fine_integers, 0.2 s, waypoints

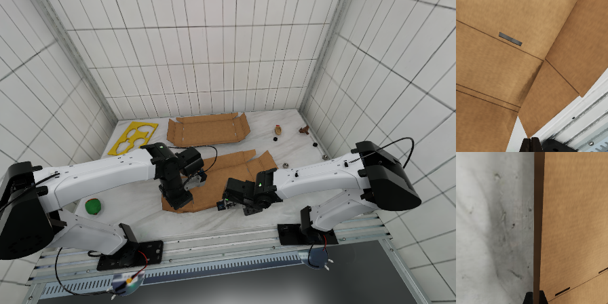R 142 -102 45, 46 5 -88, 87 15 47, 2. L 123 136 95, -1 3 -100, -81 -58 -1, 0. Camera -164 -1 675, 66 -7 -75, -11 -99 0
14221,-10188,4488,17932,21051,4993,232,12322,13596,9476,-27751,14264,379,0

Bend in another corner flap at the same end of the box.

14198,-10196,4482,17920,21064,4986,0,11277,12924,9338,-28598,12740,66,0
